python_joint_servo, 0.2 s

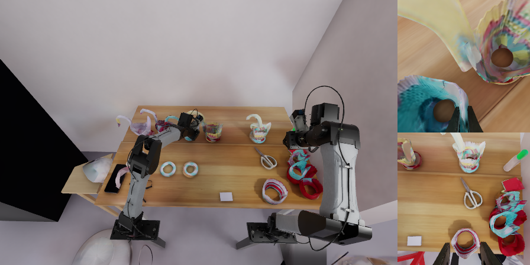R joints -12 78 101 -83 -7 -12, 283 -348 332, 51 2 -86, 4 -100 0, 36. L joints -24 131 99 -15 8 15, 535 48 74, 56 -40 -73, -65 -76 -7, 10. Camera -120 24 881, 63 1 -78, 2 -100 1
right.servo_j([-0.208, 1.356, 1.756, -1.452, -0.123, -0.211])
right.gripper.move(0.036)
left.servo_j([-0.416, 2.286, 1.724, -0.262, 0.140, 0.264])
left.gripper.move(0.010)

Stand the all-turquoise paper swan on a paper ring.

right.gripper.move(0.037)
left.servo_j([-0.416, 2.222, 1.700, -0.294, 0.145, 0.258])
left.gripper.move(0.008)
